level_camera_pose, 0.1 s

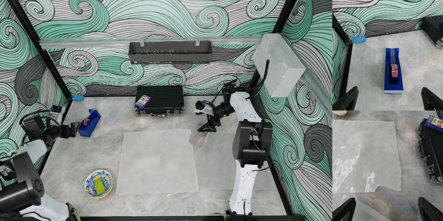R 148 730 548, -73 68 3, 0 -5 100, 93. L -477 737 552, 16 49 86, 98 2 -20, 92. Camera 896, -1 76 65, 100 1 0
R537682387427568503500495600093 L381684388516549586598502480092

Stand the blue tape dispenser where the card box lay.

done
